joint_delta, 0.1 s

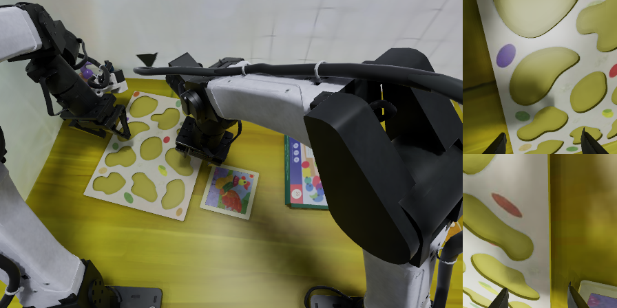R joints 43 122 87 -46 -13 56, 294 91 27, -4 28 -96, -23 -94 -26, 49. L joints 15 119 87 -71 13 28, 335 280 53, -14 -25 -96, -19 -94 28, 64. Camera 52 0 549, 44 3 -90, 4 -100 -1

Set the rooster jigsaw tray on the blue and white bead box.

R498415497473513494494 L464416482492510461494
